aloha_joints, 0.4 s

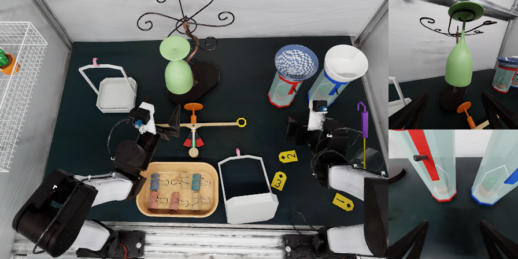R joints -1 90 24 37 -5 -1, 385 -293 64, 86 9 -50, 8 -100 -4, 88. L joints -27 92 21 77 -7 0, 373 142 199, 94 -33 11, -34 -94 2, 88. Camera 9 0 876, 39 7 -92, 2 -100 -7
[-0.469, 1.614, 0.373, 1.353, -0.122, 0.000, 1.00, -0.012, 1.580, 0.417, 0.644, -0.095, -0.011, 1.00]

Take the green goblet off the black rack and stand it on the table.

[-0.485, 1.686, 0.436, 1.450, -0.102, 0.023, 1.00, -0.012, 1.580, 0.417, 0.644, -0.095, -0.011, 1.00]
